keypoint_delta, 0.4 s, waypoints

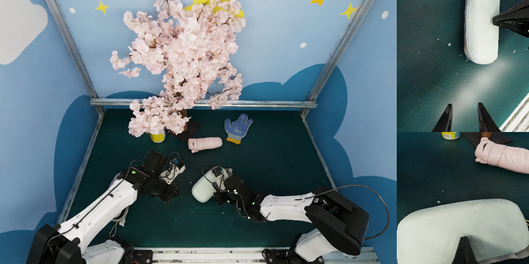R 91 832 392, -50 58 64, 79 1 61, 0. L -71 774 338, 43 87 23, 74 -20 -65, 30. Camera 891, 2 78 63, 100 -3 0

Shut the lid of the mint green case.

R499516497500498500500498501 L500500500503499497496501503
